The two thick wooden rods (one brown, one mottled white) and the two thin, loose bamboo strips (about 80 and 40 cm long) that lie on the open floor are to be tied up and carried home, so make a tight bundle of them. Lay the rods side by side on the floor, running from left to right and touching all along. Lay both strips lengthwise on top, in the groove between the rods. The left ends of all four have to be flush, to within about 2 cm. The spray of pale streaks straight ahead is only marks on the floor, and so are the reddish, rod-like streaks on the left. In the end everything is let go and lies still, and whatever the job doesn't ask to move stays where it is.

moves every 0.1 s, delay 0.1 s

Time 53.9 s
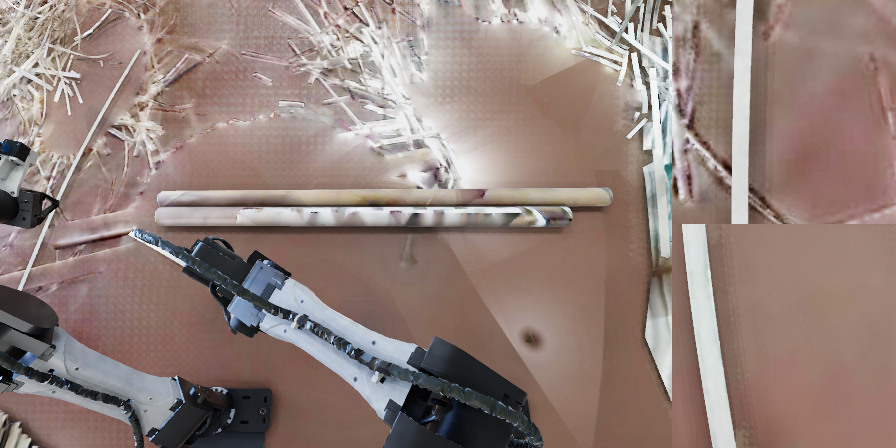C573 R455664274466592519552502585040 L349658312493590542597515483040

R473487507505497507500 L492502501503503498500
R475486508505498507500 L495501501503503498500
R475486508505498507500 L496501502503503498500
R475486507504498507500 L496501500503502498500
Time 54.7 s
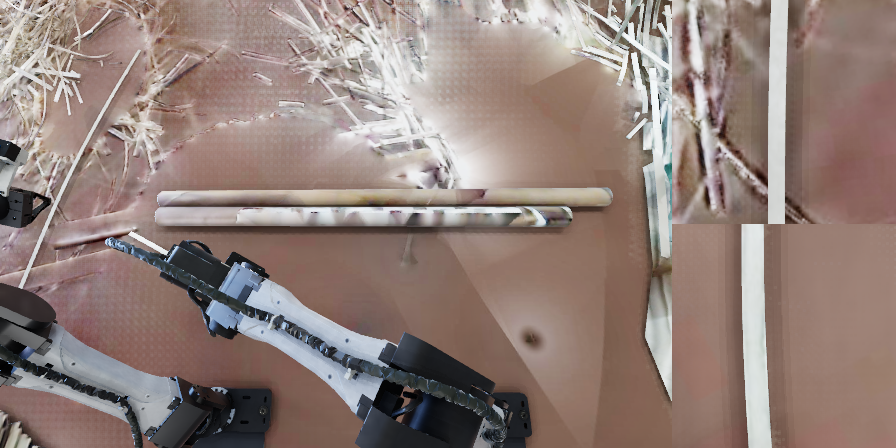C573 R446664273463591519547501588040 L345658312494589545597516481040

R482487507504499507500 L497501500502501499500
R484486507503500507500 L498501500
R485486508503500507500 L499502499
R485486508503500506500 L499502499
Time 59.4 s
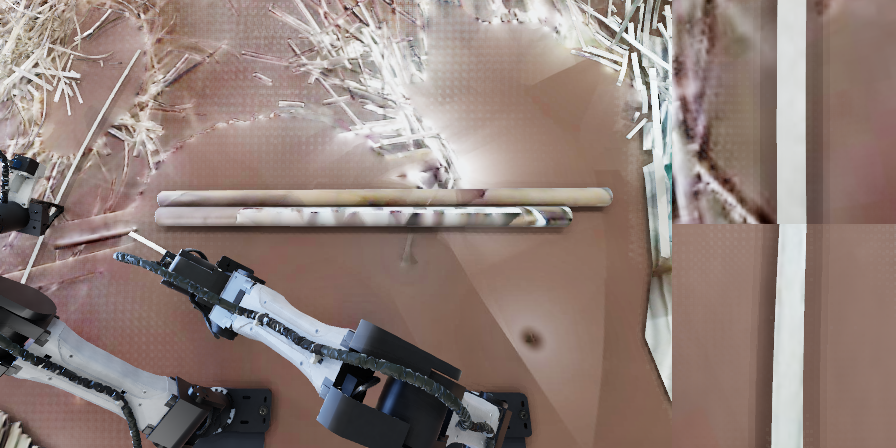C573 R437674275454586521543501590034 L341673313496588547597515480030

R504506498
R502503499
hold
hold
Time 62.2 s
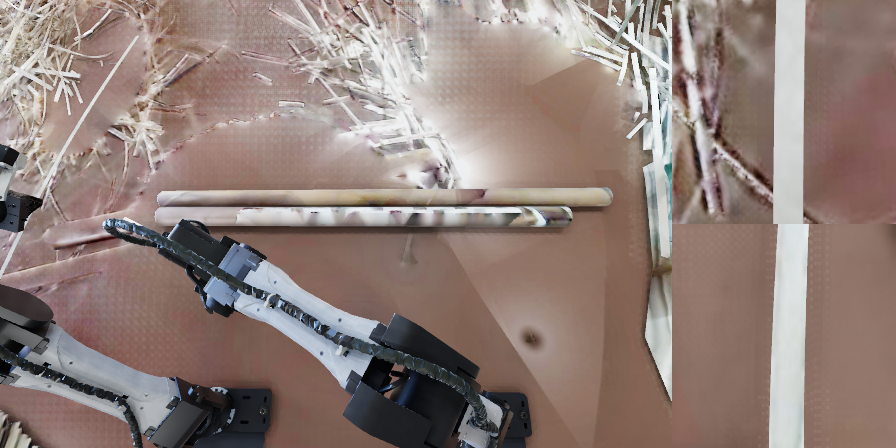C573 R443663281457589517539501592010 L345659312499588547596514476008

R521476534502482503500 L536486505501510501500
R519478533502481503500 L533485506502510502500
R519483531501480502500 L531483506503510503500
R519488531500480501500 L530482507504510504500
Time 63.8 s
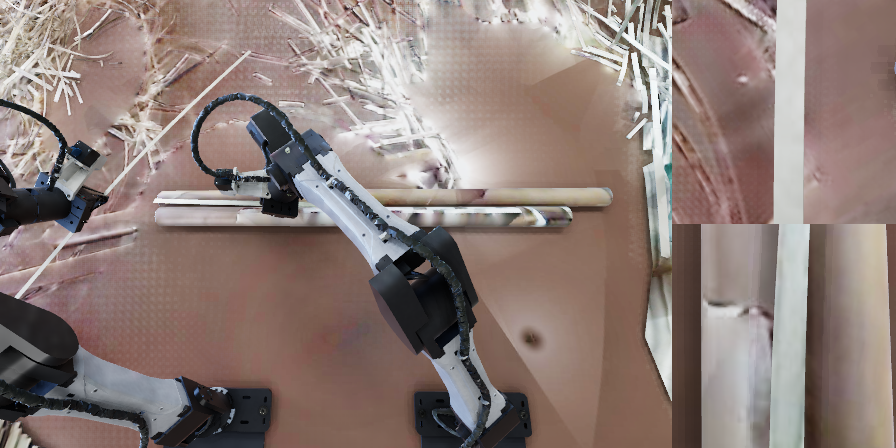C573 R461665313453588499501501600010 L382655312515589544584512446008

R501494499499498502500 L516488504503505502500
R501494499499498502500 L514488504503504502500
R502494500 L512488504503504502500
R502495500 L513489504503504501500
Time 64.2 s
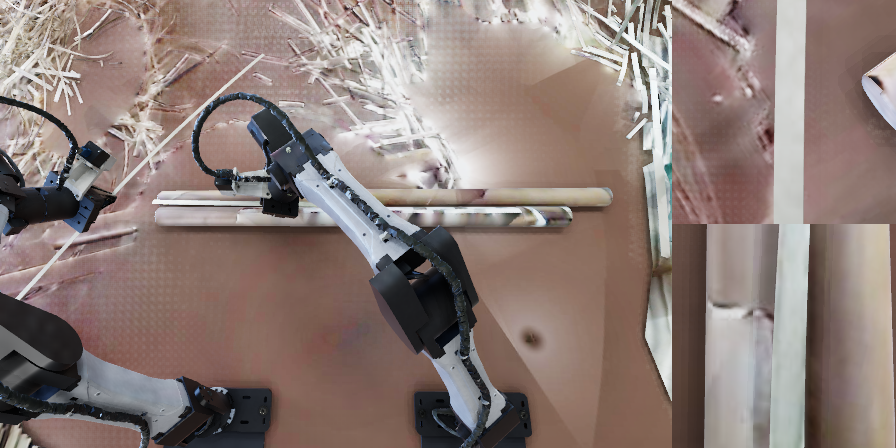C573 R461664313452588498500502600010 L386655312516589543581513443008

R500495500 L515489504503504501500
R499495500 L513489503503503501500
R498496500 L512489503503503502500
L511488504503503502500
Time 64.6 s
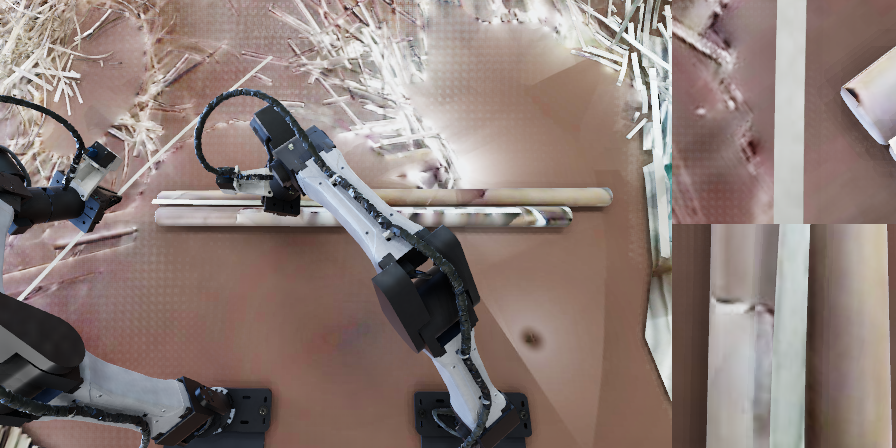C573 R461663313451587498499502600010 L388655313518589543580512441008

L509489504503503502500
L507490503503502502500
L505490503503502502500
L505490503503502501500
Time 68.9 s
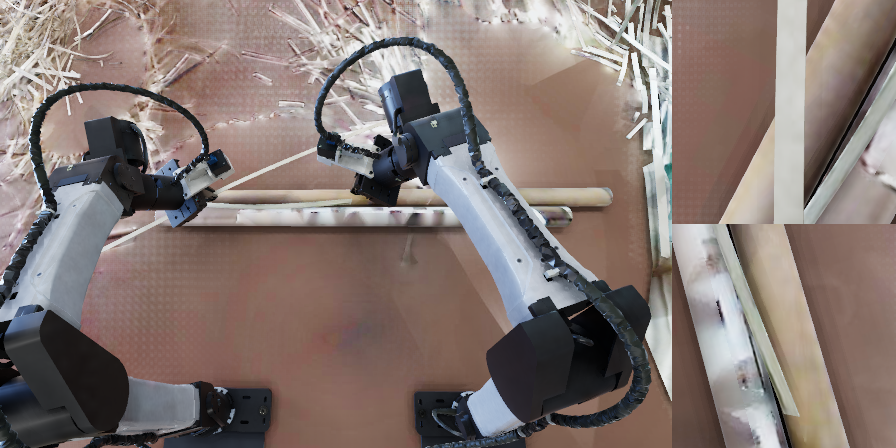C573 R507644315453587513528501596027 L438654314534589531546513412008

R542489489498505501500 L541494501502511501500
R542490487498505501500 L540494501502510501500
R541490487498505502500 L541494502502510501500
R540490487498505502500 L540494503502510501500
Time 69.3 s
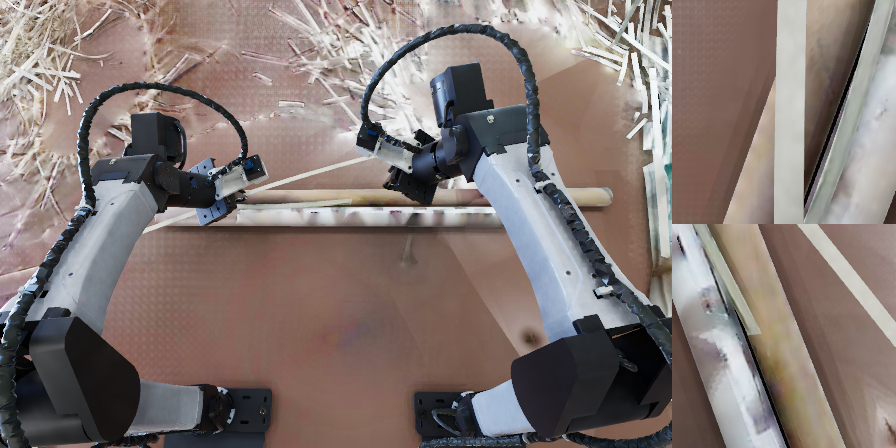C573 R522640316455587518537500593027 L453654313539588526534513407008

R539490487498504502500 L539494504503510501500
R538490487498504501500 L539494506503510501500
R538489487498504501500 L539494508503510501500
R537487488499504502500 L539496509502510501500
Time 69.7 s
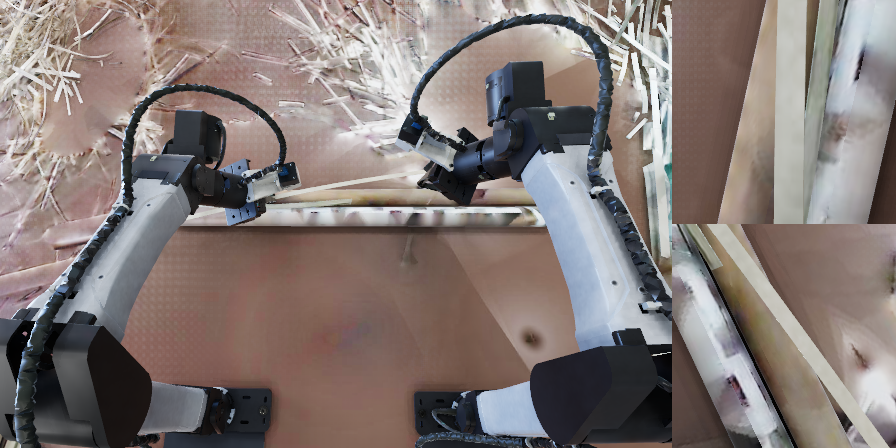C573 R536638315456588521545501589027 L467653312542588522521513403008

R537485489500504502500 L539499508501509501500
R537482491501504502500 L537503507501509501500
R537481491501504502500 L535506506501508502500
R536481491501504502500 L528513507501507502500
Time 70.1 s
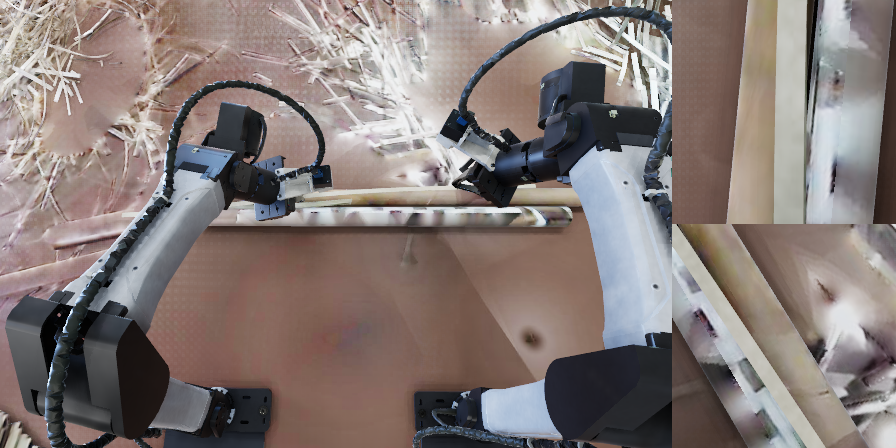C573 R551636314458588524553502585027 L481653312545588517510514401008

R536483491500505502500 L522519508502505501500
R534486491499504502500 L513518509502503501500
R529490491499503502500 L507514509
R521495492497502503500 L503512506
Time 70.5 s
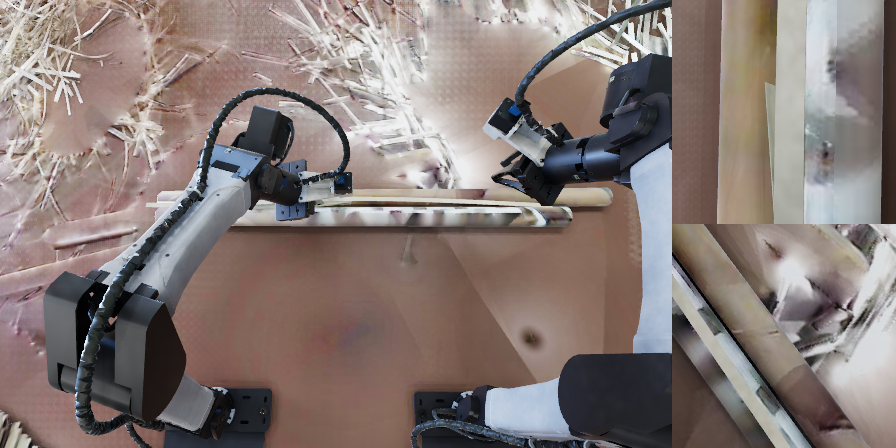C573 R565629314462587531560498580027 L488658313546588514503514401008

R515500493496501503500 L501510504
R512501494496501504500 L500508502
R511501494497501504500 L500507502
R509501494498500503500 L499507501
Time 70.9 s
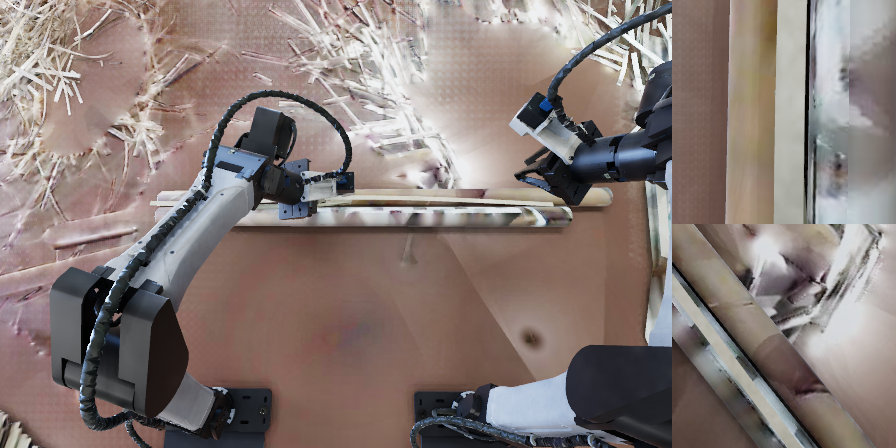C573 R572627314463587532563498578027 L489658314547587515503516401008

R506501495498500503500 L499507501
R503502496498499503500 L499506501
R503502497498500503500 L499504501
R504502496498500503500
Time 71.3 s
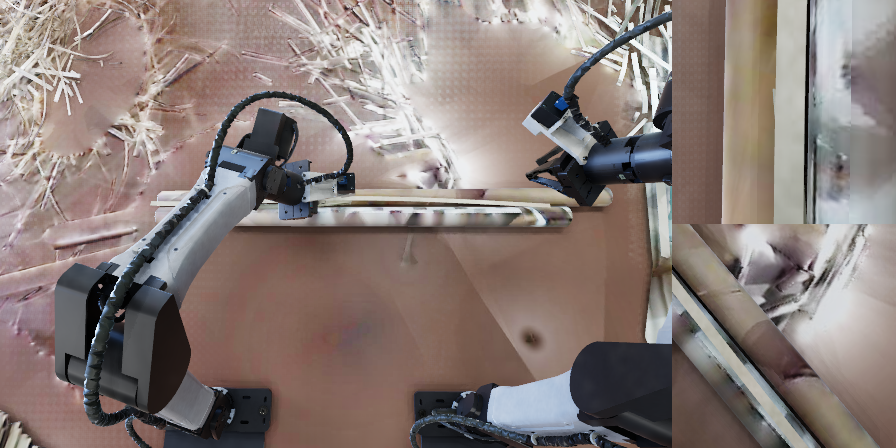C573 R575627313464587533565498576027 L489660314545588515503515401008

R505501496498500503500
R503502496498500503500
R500503497497499504500
R497504497497499504500
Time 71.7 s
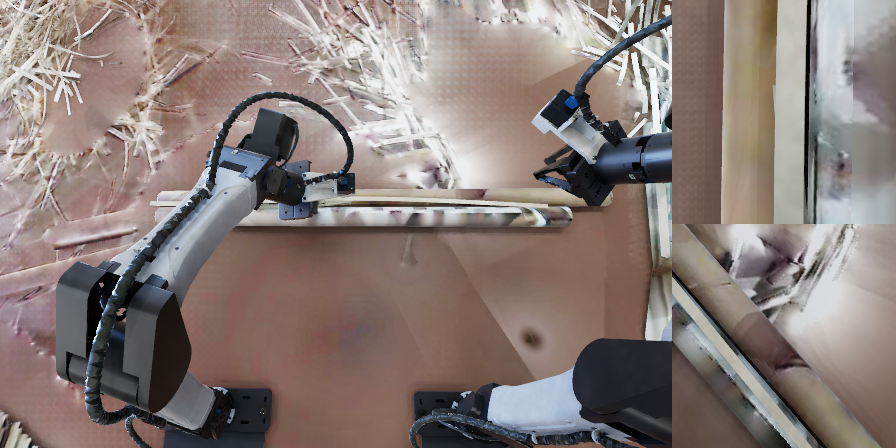C573 R578626313464587533566498575027 L489660314545588515503515401008

R497504497498498504500
R496504496498499503500
R497503496498499503500
R497503496498499503500
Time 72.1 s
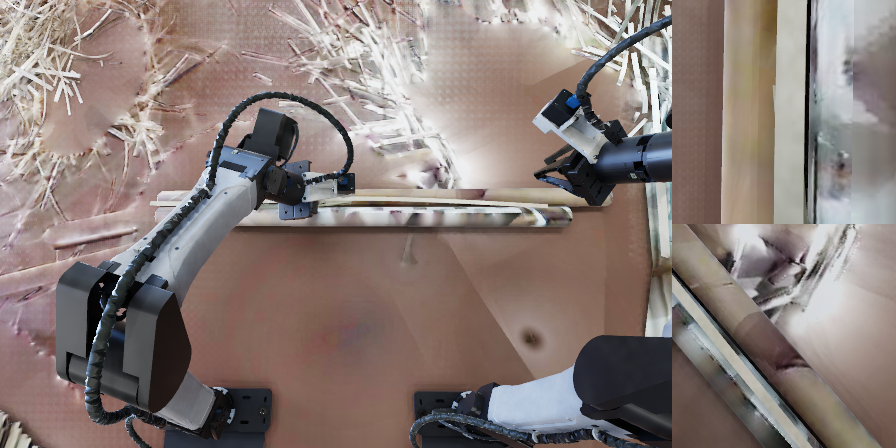C573 R578626313463587533565499576027 L489660314545588515503515401008

R497504497498499502500
R498503498
R499502499
R499502499
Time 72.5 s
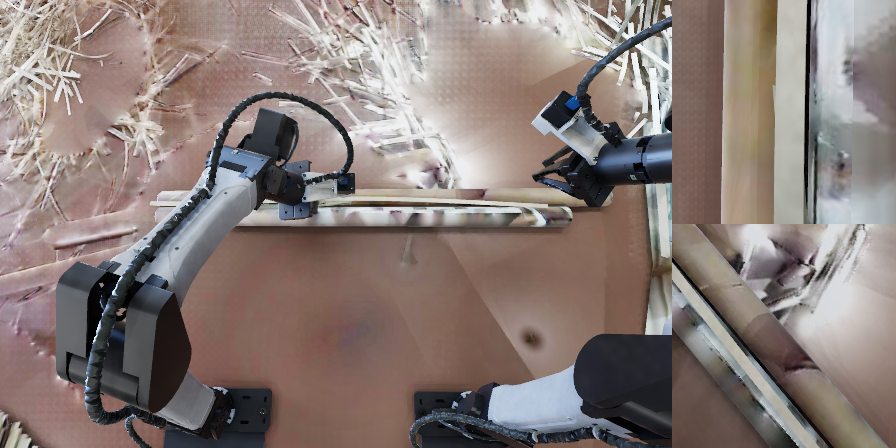C573 R577626313462587532565501576027 L489660314545588515503515401008

hold
hold
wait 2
L500499500500500500528
L500500500500500500528
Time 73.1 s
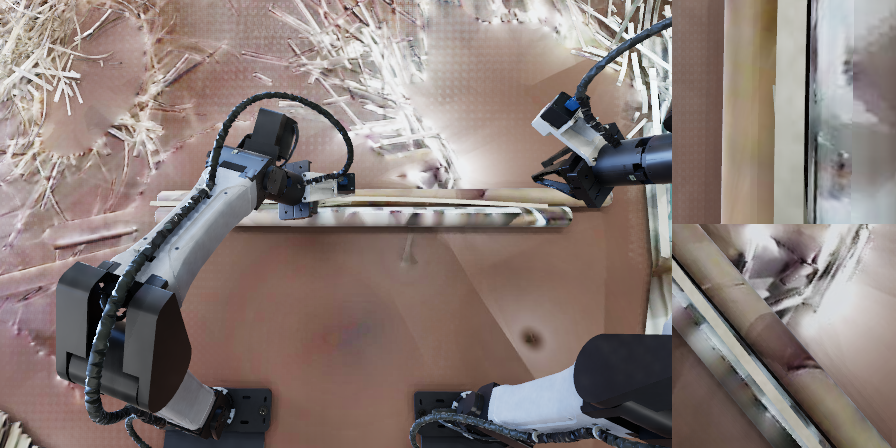C573 R577627312461587531565502576027 L489660314545588515503515401013

L500500500500500500518
hold
hold
hold
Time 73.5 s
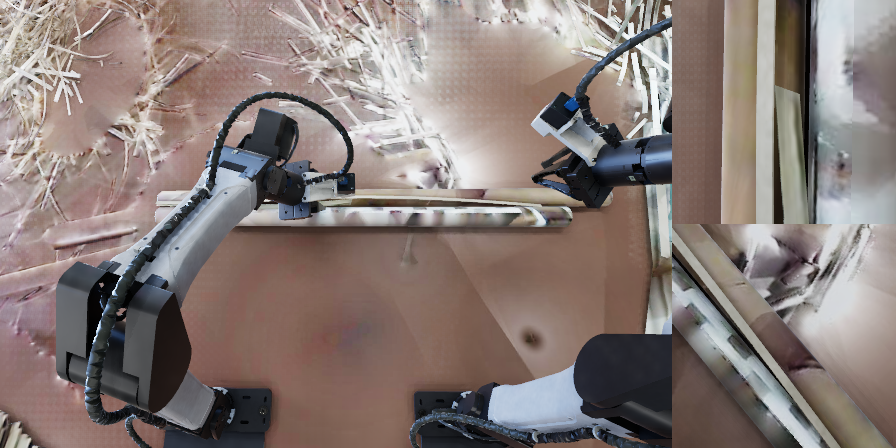C573 R577627312461587531565502576027 L489660314545588515503515401035

L498494500
L496489500
L493477500
L491465500
L492456499
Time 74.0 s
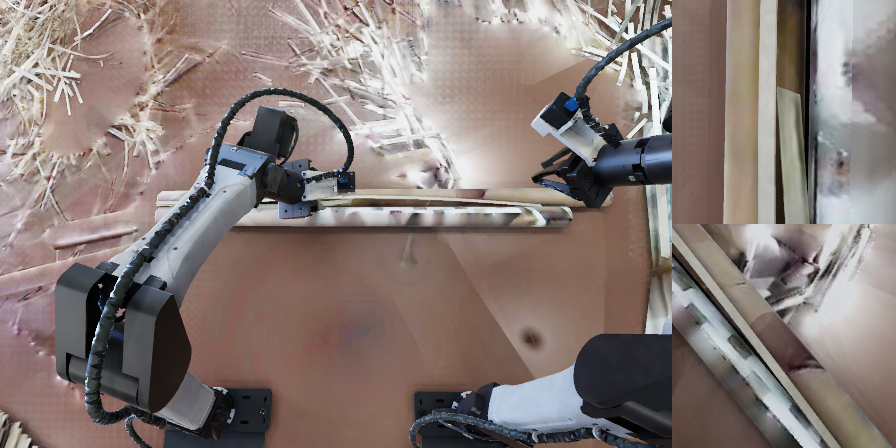C573 R577627312461587531565502576027 L489658314545588514503514401035

L492450498
L493446496
L494445494
L494453493
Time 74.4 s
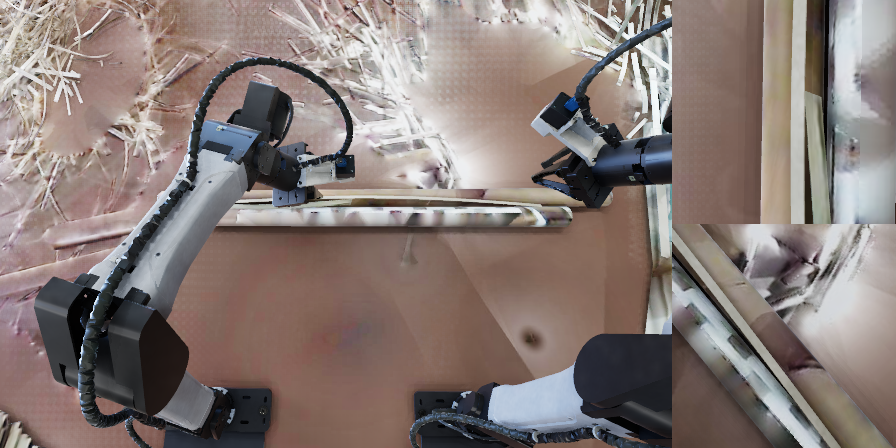C573 R577627312461587531565502576027 L488647316545588515503515401035

L494462491
L494475491
L494483491
L494487493
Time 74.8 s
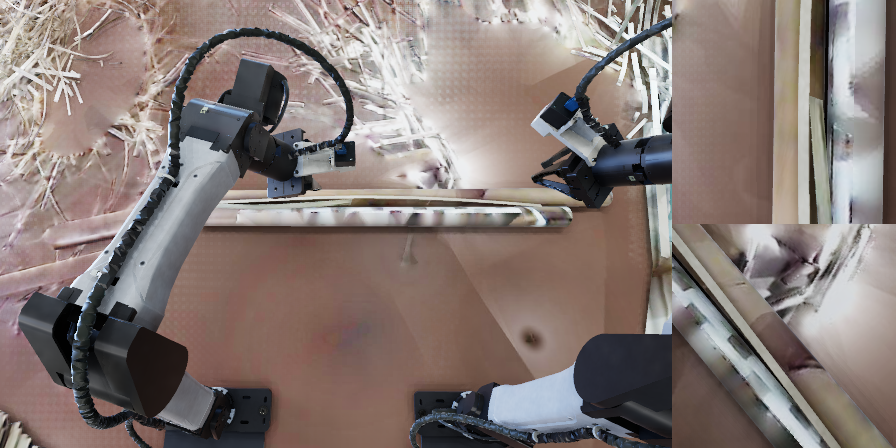C573 R577627312461587531565502576027 L488639315544588514503514401035

L495486496
L495486497503501499500
L496486498503501499500
L497486499503501499500
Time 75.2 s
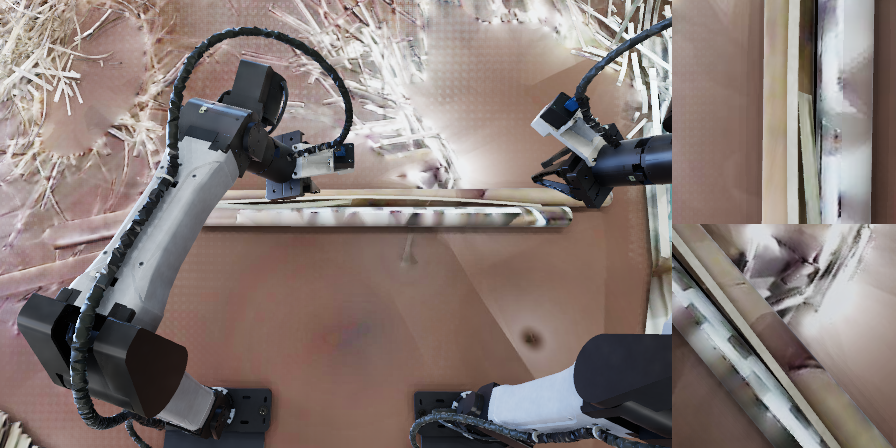C573 R577627312461587531565502576027 L487638314544589513503513401035

L499490499
L500495500
hold
hold
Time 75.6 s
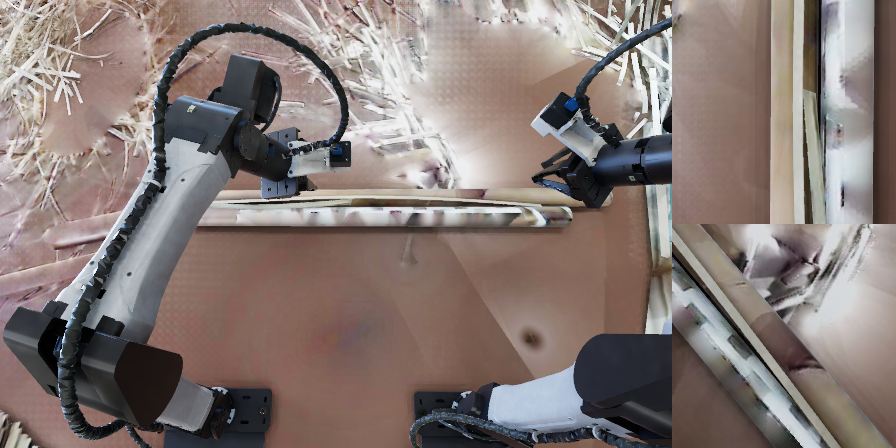C573 R577627312461587531565502576027 L487635314545588515502515401035

hold
hold
hold
hold
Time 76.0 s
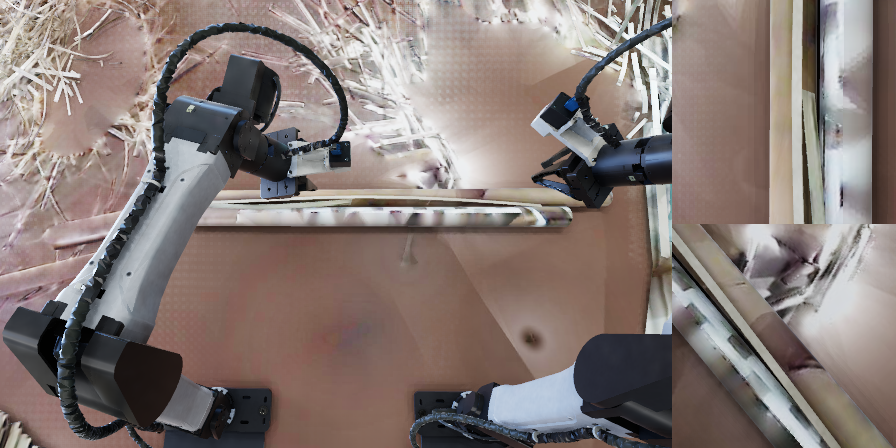C573 R577627312461587531565502576027 L487635314545588515502515401035

hold
hold
hold
hold
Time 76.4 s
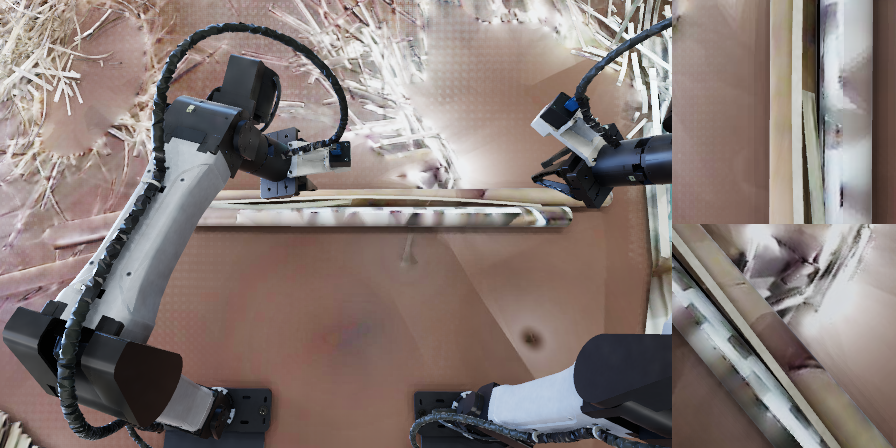C573 R577627312461587531565502576027 L487635314545588515502515401035

hold
hold
hold
hold
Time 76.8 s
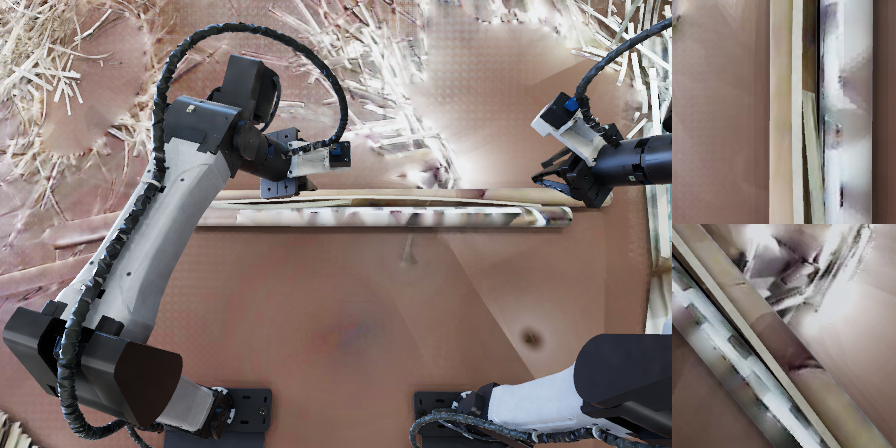C573 R577627312461587531565502576027 L487635314545588515502515401035

done
